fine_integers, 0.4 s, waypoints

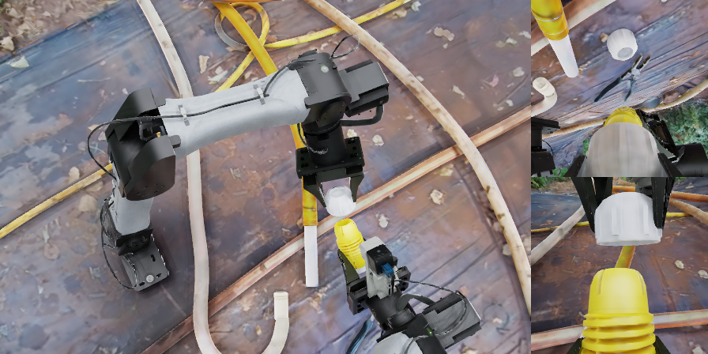R 340 -26 141, 3 94 -35, 100 -3 -2, 42. L 351 57 188, -3 -64 -77, 92 -32 23, 46. Camera 150 -75 1003, 13 25 -96, 89 -45 0
33987,-2604,14057,-15029,-14308,-10226,4193,35097,5731,18825,21156,13814,-5318,4612

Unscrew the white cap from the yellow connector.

33979,-2606,14030,-15019,-14331,-10221,6,34223,5293,19405,21331,13597,-5120,0
